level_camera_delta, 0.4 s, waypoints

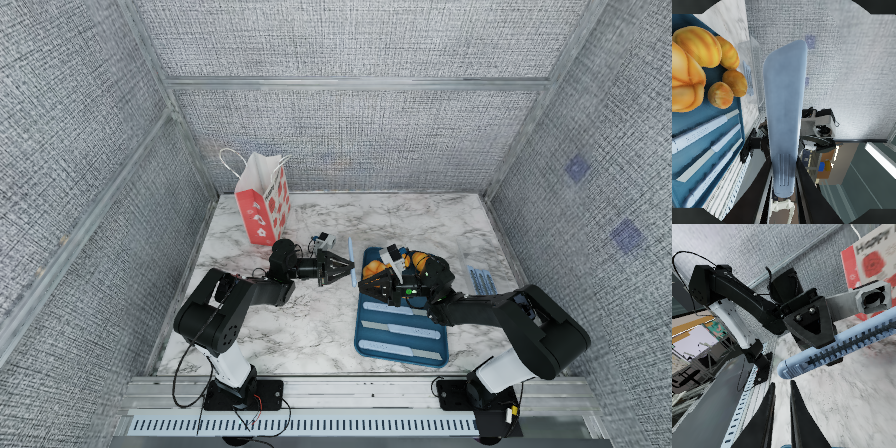R 70 691 354, -100 1 -2, -1 52 85, 15. L 35 687 409, 100 0 1, 0 -100 1, 23. Camera 876, 0 77 63, 100 0 0

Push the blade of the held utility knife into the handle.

R502497510396500499532 L499501493499505500477
